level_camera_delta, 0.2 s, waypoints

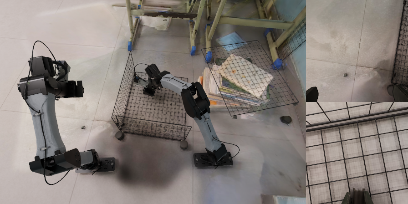R -46 938 560, -46 88 13, 31 2 95, 17. L -356 642 388, -2 89 46, 100 -1 6, 92. Camera 960, 0 89 46, 100 0 0

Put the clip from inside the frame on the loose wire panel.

R508502503501502496483
